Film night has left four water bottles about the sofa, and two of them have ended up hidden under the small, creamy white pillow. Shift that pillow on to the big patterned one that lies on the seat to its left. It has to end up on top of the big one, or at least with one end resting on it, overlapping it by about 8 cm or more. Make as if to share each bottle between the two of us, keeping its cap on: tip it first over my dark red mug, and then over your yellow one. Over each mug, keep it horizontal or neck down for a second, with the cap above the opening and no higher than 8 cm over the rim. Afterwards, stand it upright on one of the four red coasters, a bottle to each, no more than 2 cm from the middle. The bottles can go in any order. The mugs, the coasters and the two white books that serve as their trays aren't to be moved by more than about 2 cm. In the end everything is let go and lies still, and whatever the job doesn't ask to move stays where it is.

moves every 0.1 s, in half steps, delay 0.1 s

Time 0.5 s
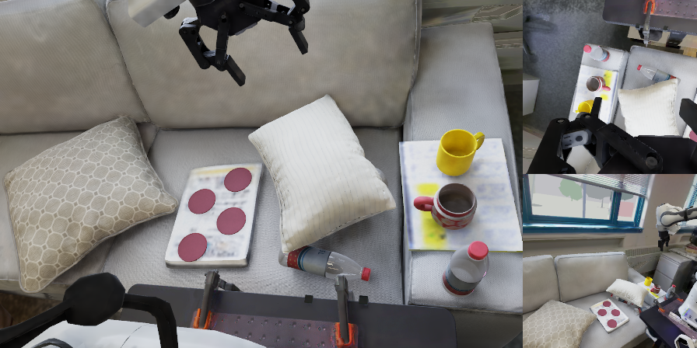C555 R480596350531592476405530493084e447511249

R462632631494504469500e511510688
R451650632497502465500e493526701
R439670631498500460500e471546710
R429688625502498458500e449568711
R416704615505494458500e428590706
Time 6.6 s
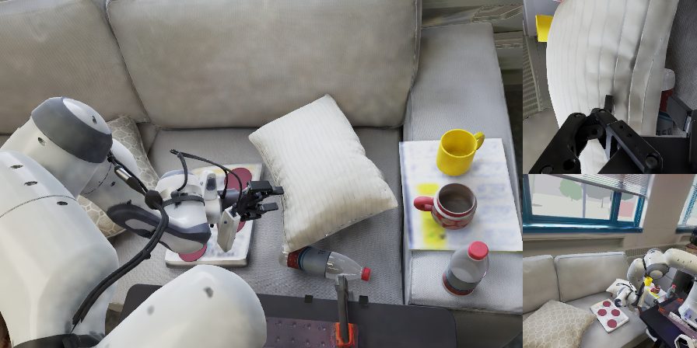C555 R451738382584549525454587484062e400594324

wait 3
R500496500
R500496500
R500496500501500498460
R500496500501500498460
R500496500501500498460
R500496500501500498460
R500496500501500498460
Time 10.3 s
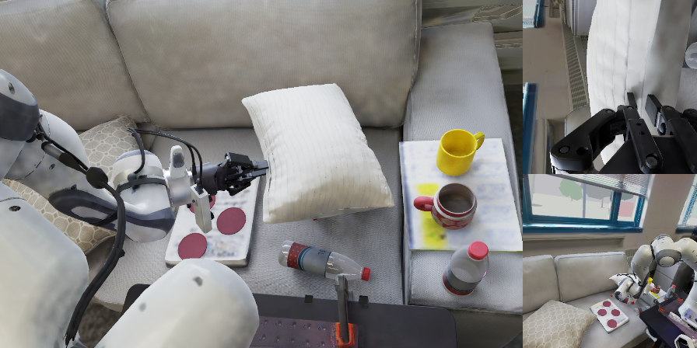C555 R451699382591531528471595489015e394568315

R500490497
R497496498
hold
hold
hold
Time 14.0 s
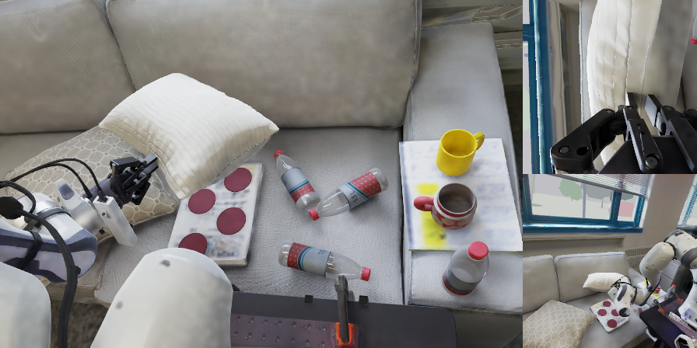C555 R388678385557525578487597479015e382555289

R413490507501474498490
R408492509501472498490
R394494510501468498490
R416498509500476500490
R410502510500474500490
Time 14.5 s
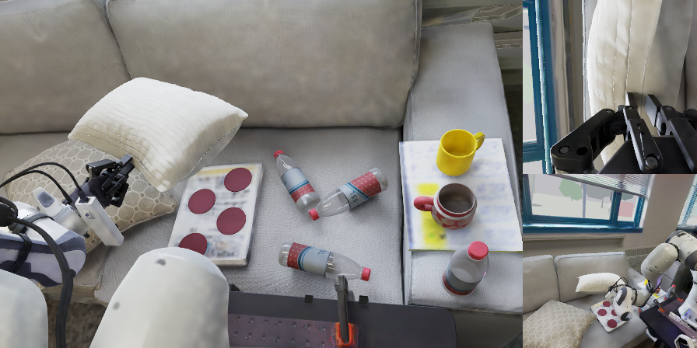C555 R374676386545523586491597479015e381555286

R404508511500472500490
R390512512500468500490
R411516508500474500490
R408520509498474499490
R403522509498472499490
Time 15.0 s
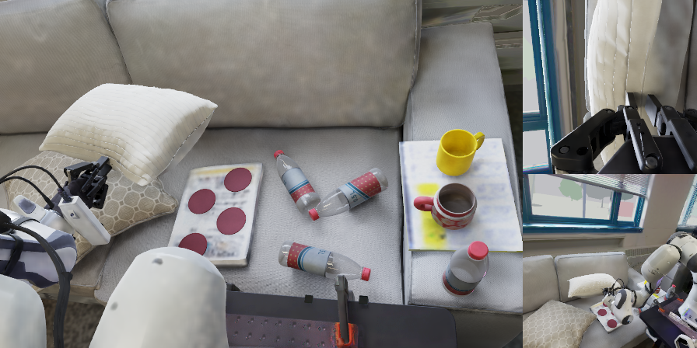C555 R360675386532522592495598479015e379556284

R389524511498468499490
R410520510498474499490
R408522509500474500490
R403526509498472499490
R390528509498468499490
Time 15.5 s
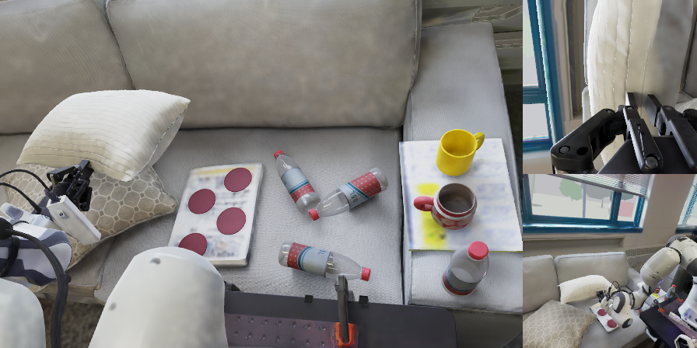C555 R346676387519521596499598479015e377559282

R410526507498474499490
R407528508498474499490
R403530507498472499490
R390532507498468499490
R411528506498474499490
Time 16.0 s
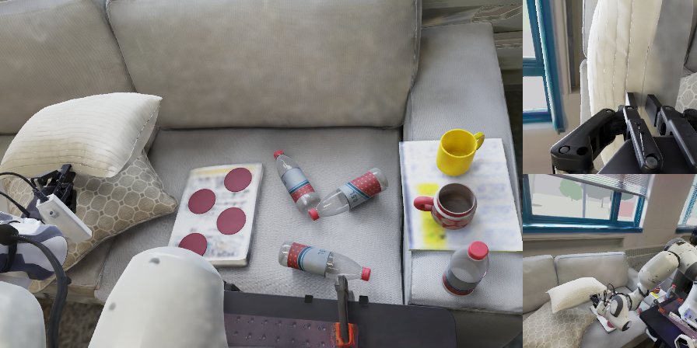C555 R331678388505520598503598480015e376564282

R410532507500474500490
R405536506498472499490
R393540506498468499490
R413534507498474499490
R414540508498474499490
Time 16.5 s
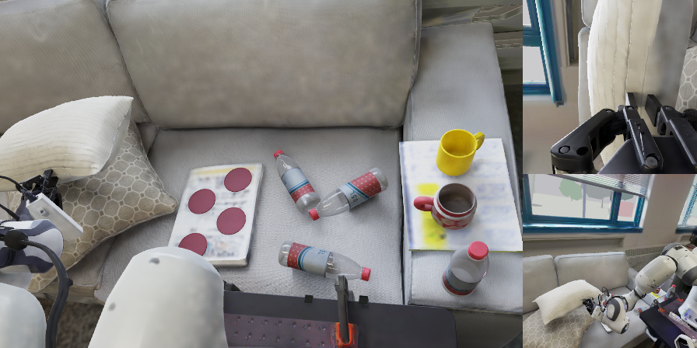C555 R316681388490519598507598481015e374569283

R410546510498474499490
R400554513498470499490
R422548512497476500490
R429564512497478500490
R436576513497480500490
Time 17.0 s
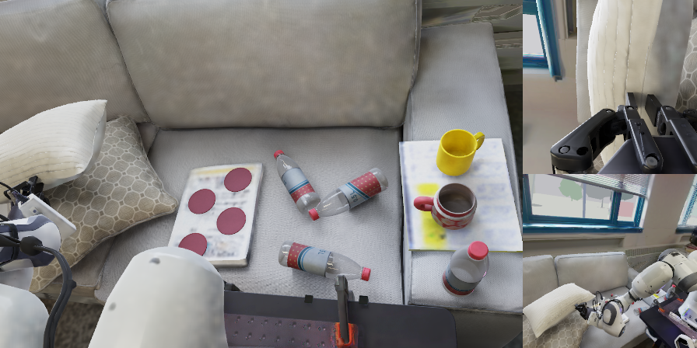C555 R303685389477518596511598484015e372578283

R436582513497480500490
R446576510496484502490
R454572509496486502490
R461566507495488503490
R467560507493490502490
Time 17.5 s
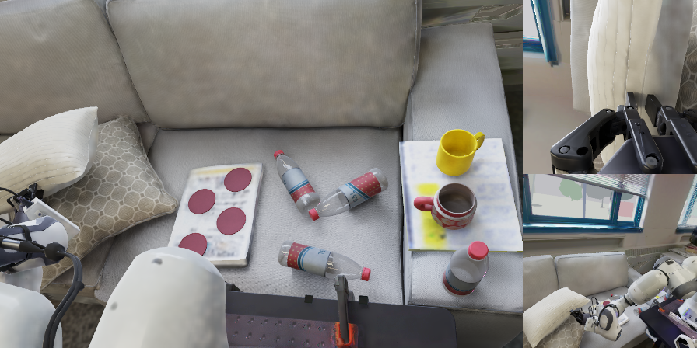C555 R295694389470517594513598486015e372589285

R471556508493492502490
R475550506493492502490
R479542507494494501490
R483542505494494501490
R489544501493496499490
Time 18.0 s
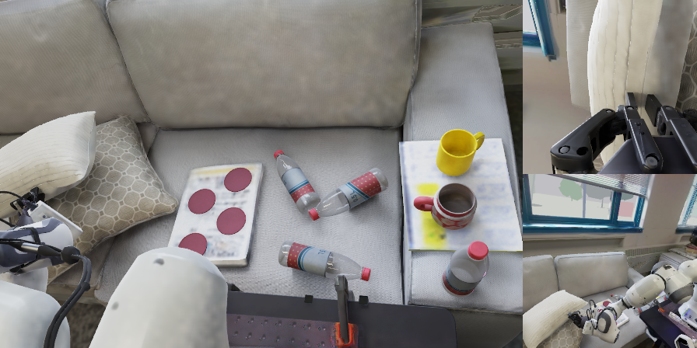C555 R292699390467517593513598487015e372596287

R492548501493496499490
R496550499493496499490
R497546498493496499490
R500544497491496498490
R500542497491498498490
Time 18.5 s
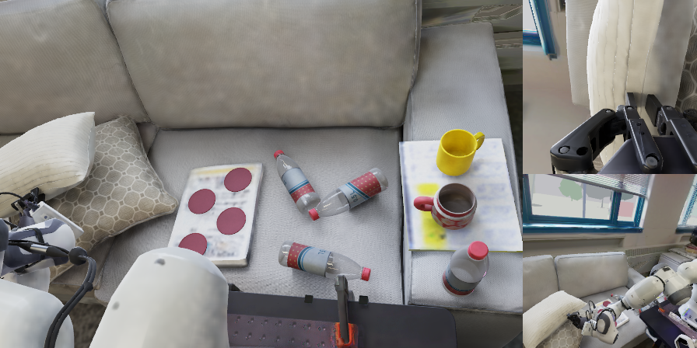C555 R290701391466516593512599488015e373599287

R501540496491498498490
R501538496491498498490
R502538497491498498490
R504536495493498497490
R504532495493498497490
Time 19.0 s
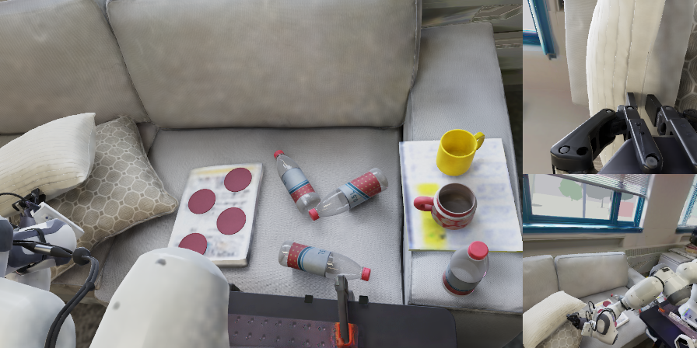C555 R290702391466516593512598487015e373600288

R502522497494498498490
R500512497
R501510496
R501508493
R501508493
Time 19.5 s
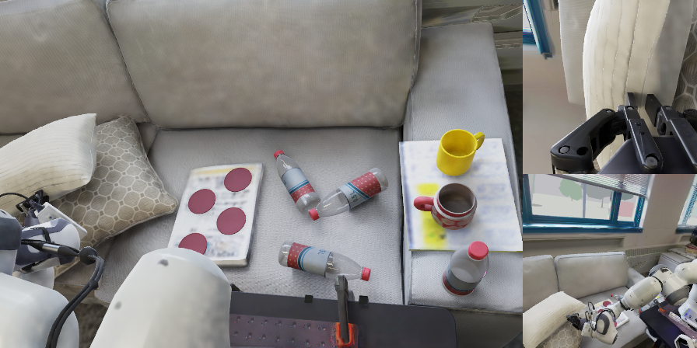C555 R290705391465518592512598486015e374602289

R502508494
R502506494
R502506494
R502504494
R502502497
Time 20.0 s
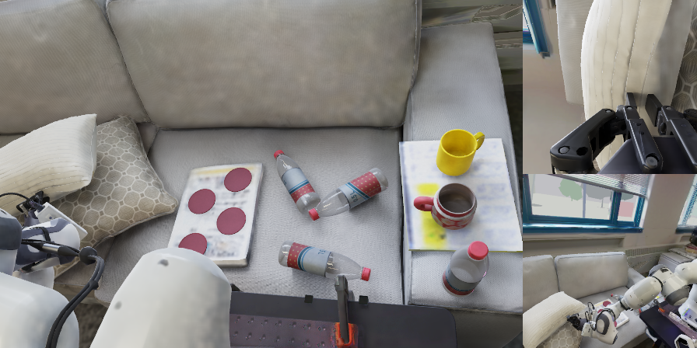C555 R290706391465519592513598484016e374602289

hold
hold
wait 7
R508494486501500498540
R514492473501500498540
R522482446501500498540
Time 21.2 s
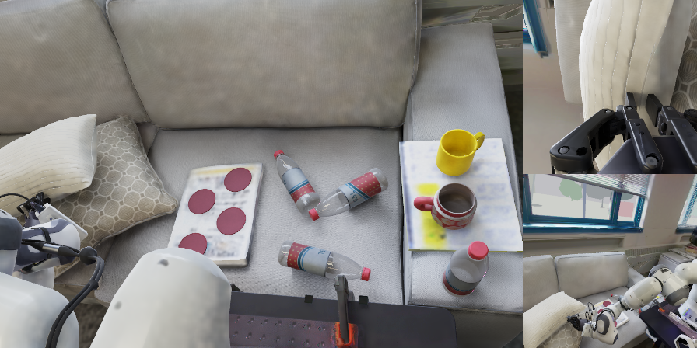C555 R291707390465520591514598483021e373601289

R523458429503500502540
R522434425505502507540
R524396425508502509540
R532368428508504509535
R532340444507504511527
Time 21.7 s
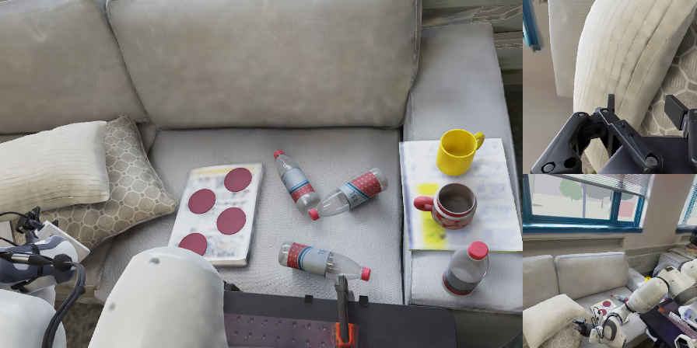C555 R294708376464524590518597482062e370593282

R528360468507506511518
R528348481507506511510
R527348491507506511500
R525342494508506509500
R518370499508504509500
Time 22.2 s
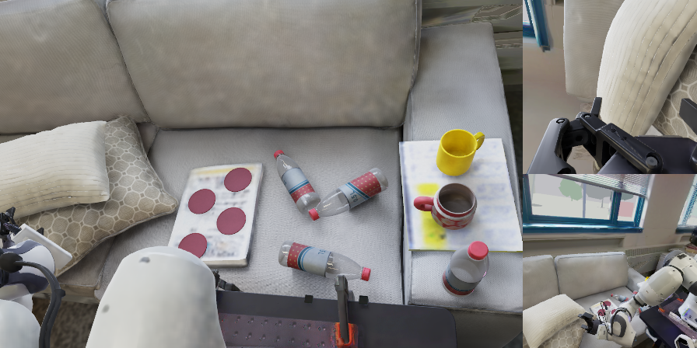C555 R297690367465524590517597481084e371574274

R513402503508504509500
R511432509507502508500
R506450515508502506500
R501456518509502507500
R495456519509502507500
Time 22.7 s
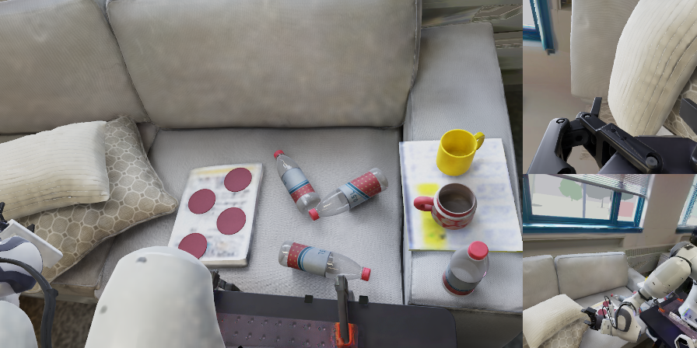C555 R300681365465524591517597481084e373563272

R492458517509502507500
R493470509507500508500
R496482505503500505500
R500496500
hold
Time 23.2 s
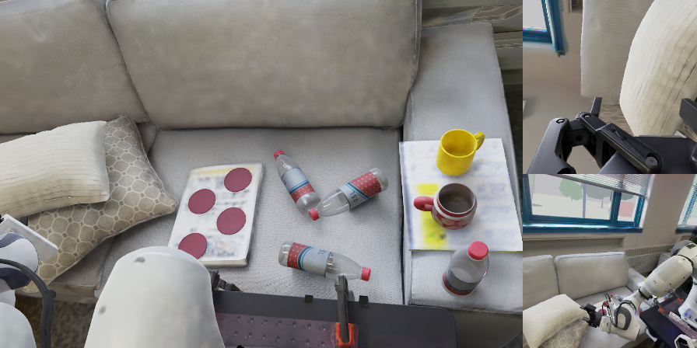C555 R299675367465519592514598485084e373562271

R500504500
hold
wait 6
R506504505499502502500e500502503
R523512519496508502500e501504508
R552522537493518502500e500506516
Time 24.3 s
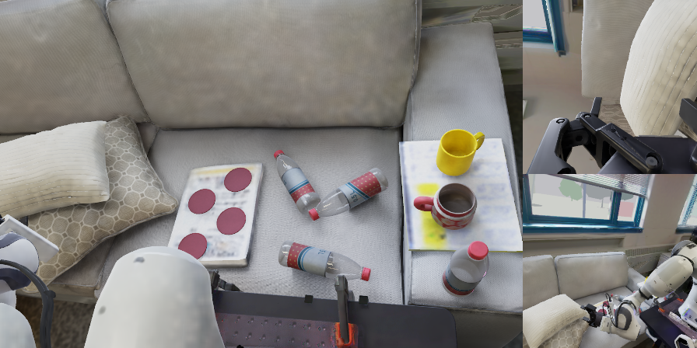C555 R299675367465519592513598485084e373562271

R593536559489530504500e502510527
R632550578487542507500e503514535
R668562591481552511500e504518547
R700572596479562514500e506520553
R728578596478572518500e508522560
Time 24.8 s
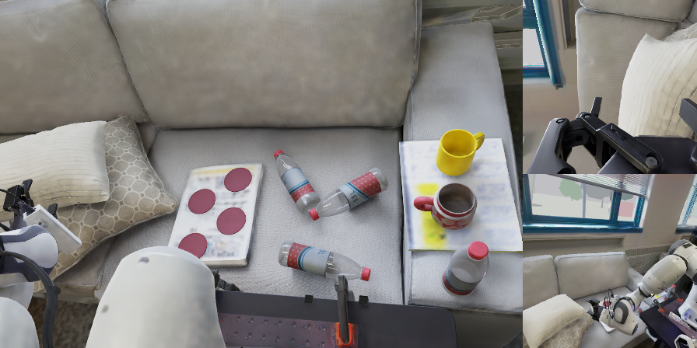C555 R319680379484523596505597478084e374563276

R755580588480580522500e513524567
R776582575482586526500e517526572
R697562545487562520500e512520553
R706560531490568522500e515520555
R728562516493578528500e519522559
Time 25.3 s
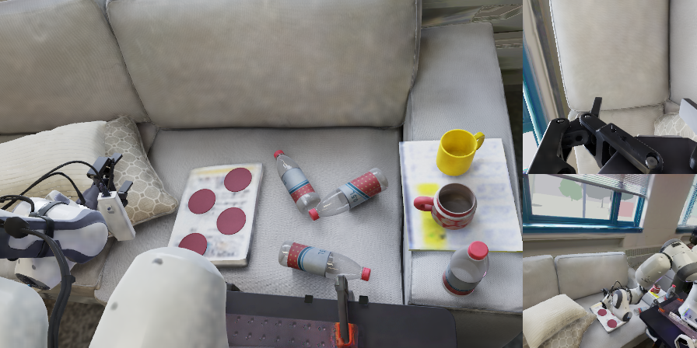C555 R366692395526532591481594473084e376567288

R775568502497596533500e525526568
R709554498497572526500e520522555
R719554486503578528500e527524562
R728552467508588532500e533524565
R763556444517604537500e539526572
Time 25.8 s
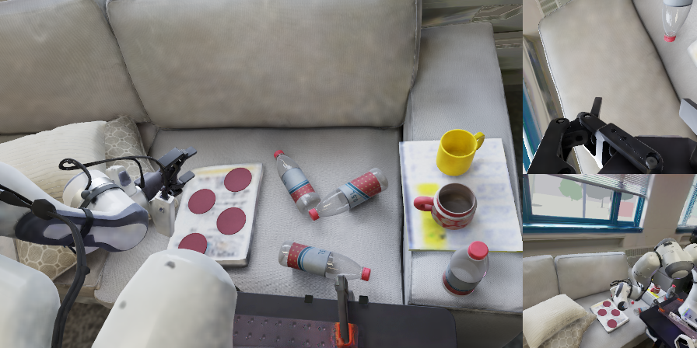C555 R410701396562538569456589490084e381570299

R778556428524612537500e549530580
R693544444519580528500e538524561
R682540436524582524500e544524561
R678536422534588525500e545524559
R697536401542602524500e552526562
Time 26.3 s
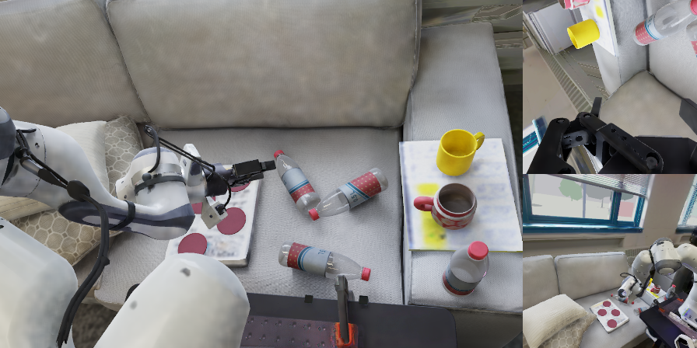C555 R456707384585543528449579533084e389574311

R708536390549608522500e563530568
R704532386555608518500e570530569
R687528388558604513500e573528566
R669522392561598507500e571526559
R651516395560592502500e568524552
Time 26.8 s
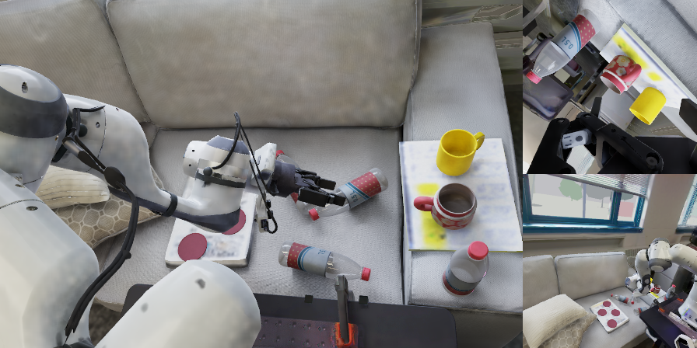C555 R496710361585549483484557581084e400579322

R636512401559586496500e566524545
R622508408557580492500e563522540
R609504418554574490500e559522535
R599502428550566489500e555520531
R586500438546556488500e550518524
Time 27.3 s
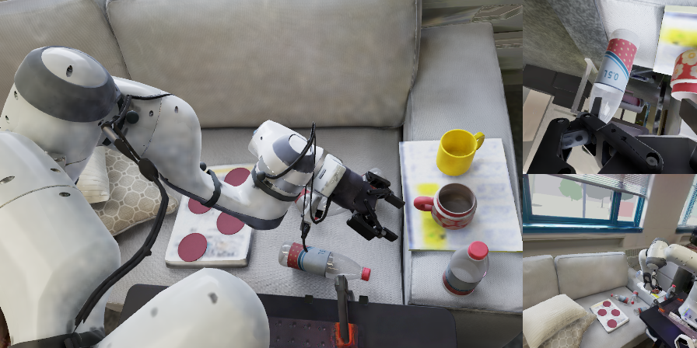C555 R522710340571555457535526590084e412583330

R574500449540548486500e544516522
R560502461533538488500e537514517
R544504474527528491500e528512512
R527506491521518493500e519508508
R515508504514508498500e509506505
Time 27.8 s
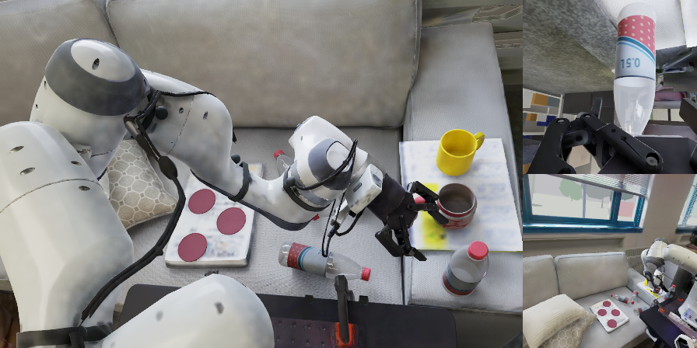C555 R535708328562558448561504579084e419585334

R504510514510502500500
R502510517509500502500
R501510518506498502500
R502510517506498502500
R502508514
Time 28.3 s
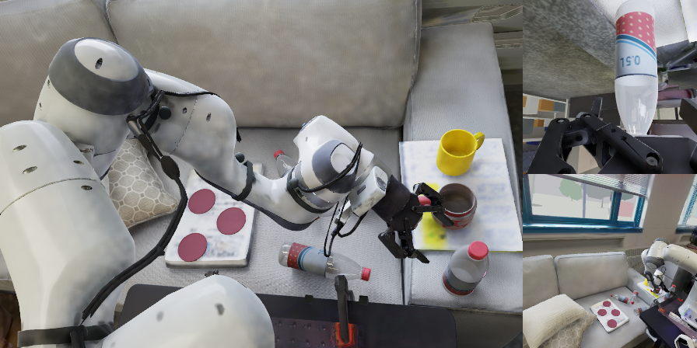C555 R536708327561560448564500577084e420585334

R501506511
R501506508
R501504506
R500504503
hold
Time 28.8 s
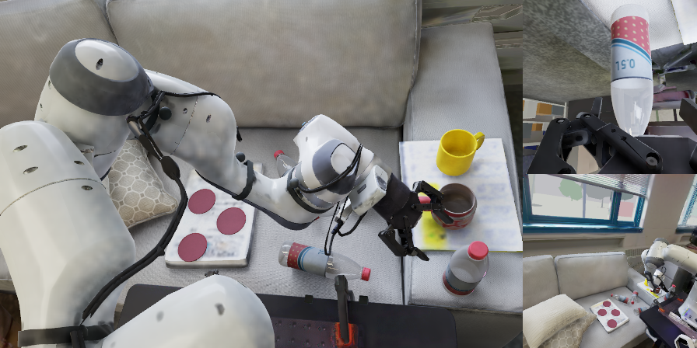C555 R536709329562561450564499577084e420585334

hold
hold
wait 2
R517520485
R534538471498500499500
R534538471
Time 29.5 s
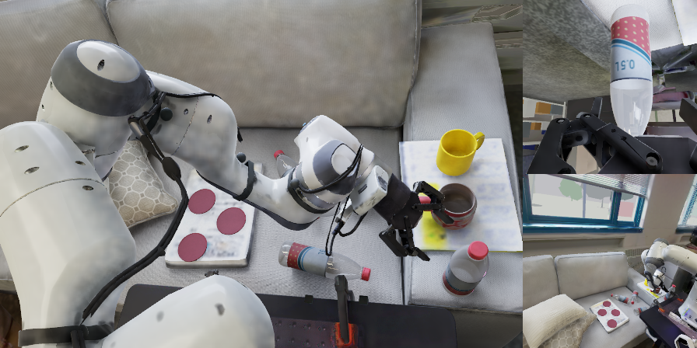C555 R537710328562561450563500577084e420587335

R542542467
R541540471
R537538476
R532534479
R527528483
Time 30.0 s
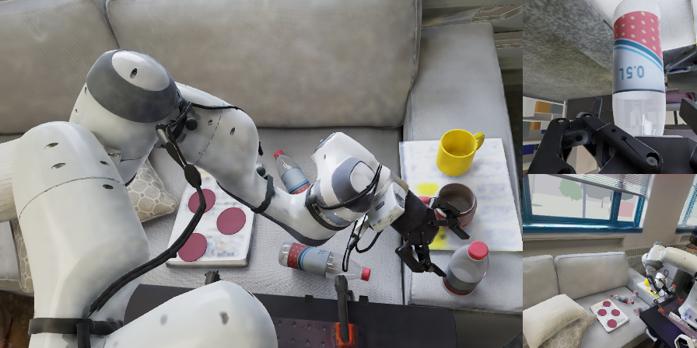C555 R544716322562560449563500577084e426594337

R517520491
R515516494
R512514494
R512514494
R512516492e525504504
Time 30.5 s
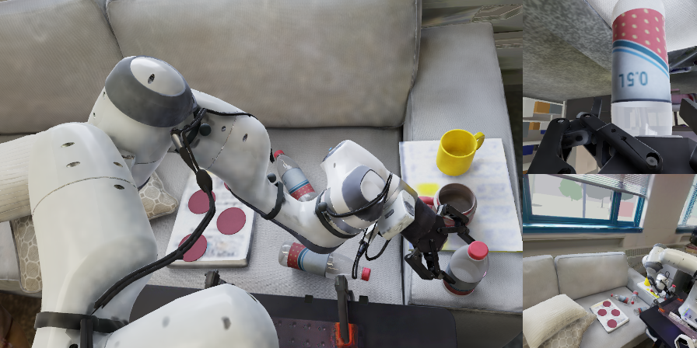C555 R547720320562560449563500578084e429597337

R513516490e526504506
R512514492
R509510495
R504506498
R500504500
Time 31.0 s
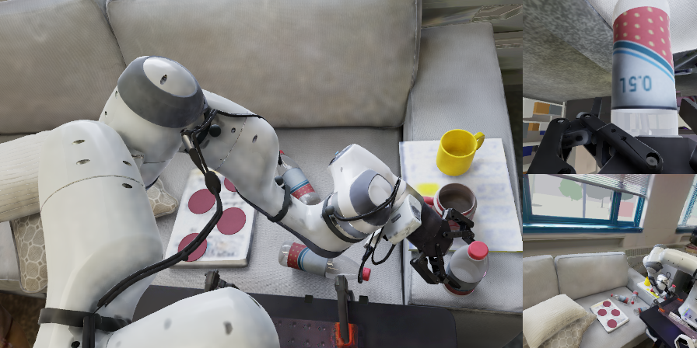C555 R549722318562560449563501578084e432599338

hold
hold
hold
hold
hold
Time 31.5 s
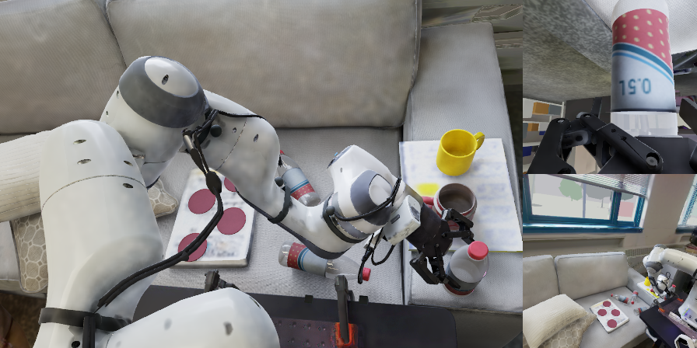C555 R549722318562560450563500578084e432599338

hold
hold
hold
hold
R500498500500500500460
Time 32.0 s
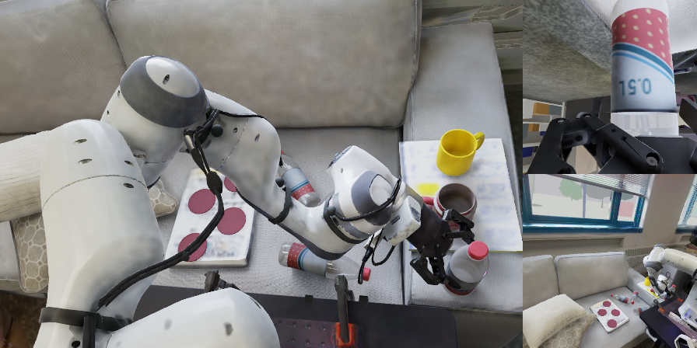C555 R550722318562560450563500578084e432599338

R500498500500500500460
R500496500500500500460
R500496500500500500460
R500480500500500500460
R499466502500500500460
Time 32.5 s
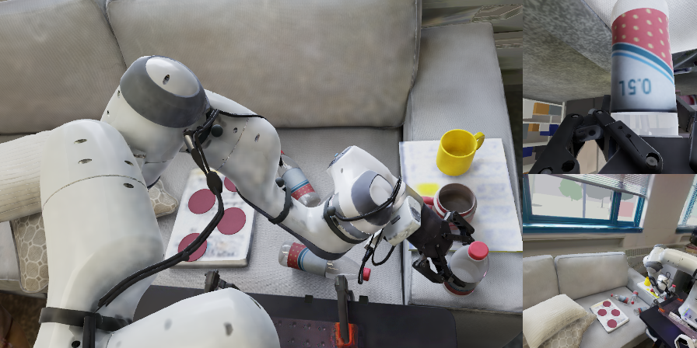C555 R550722318562560450563500578066e432598338

R497428500500500500460
R498390499e481406498
R497358498e475382493
R490344497
R482342493
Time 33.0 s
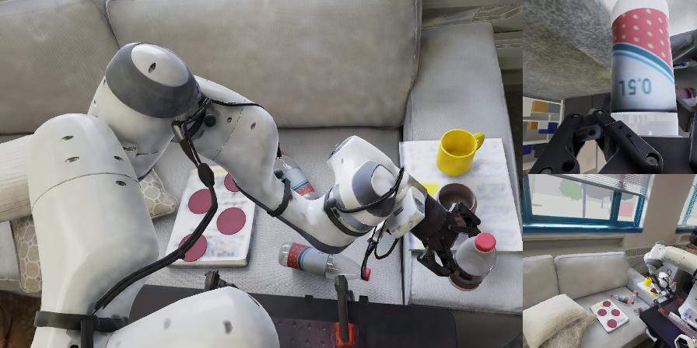C555 R552712319564559450563498578066e431591338

R475344490498502506490
R474354487495502506490
R473364486495502506490
R474402487495502506490
R475438490497502507490
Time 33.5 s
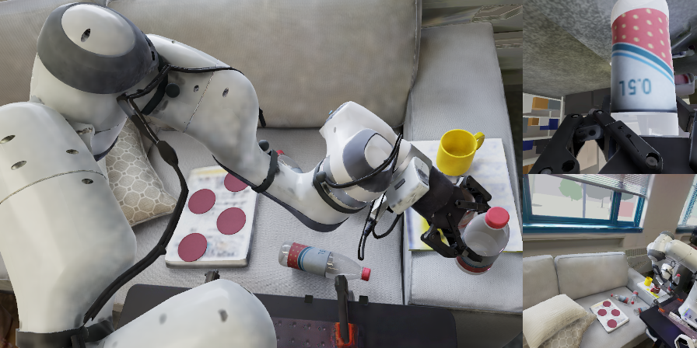C555 R552688319564559451563497578066e427574335

R478464490495500506490
R485476493495500506490
R488478496495500503490
R490478500
R492478501
